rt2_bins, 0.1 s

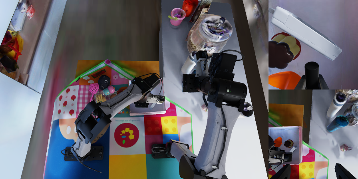R 281 -277 303, 49 0 -87, 0 -100 0, 71. L 258 -90 44, -4 -12 -99, -100 8 3, 18. Camera 43 -26 889, 33 -2 -94, -2 -100 1

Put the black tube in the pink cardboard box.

0 128 128 128 128 128 128 57 128 128 125 128 128 128 255
